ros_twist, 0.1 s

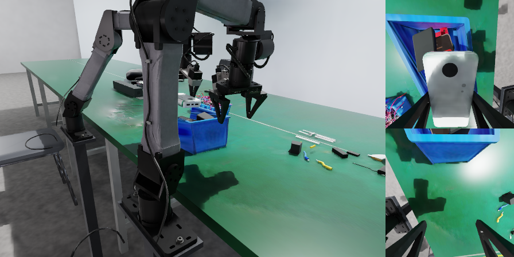R 289 -239 152, 2 11 -99, 99 -17 0, 91. L 303 24 151, -10 -14 -99, -98 18 7, 68. Camera -200 -702 361, 56 75 -35, 80 -60 0

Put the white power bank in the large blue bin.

right_twist: {linear: {x: 0.000, y: 0.000, z: 0.000}, angular: {x: 0.00, y: 0.00, z: 0.00}}
right_gripper: {position: 0.092}
left_twist: {linear: {x: -0.013, y: -0.009, z: -0.057}, angular: {x: 0.04, y: 0.10, z: 0.03}}
left_gripper: {position: 0.027}
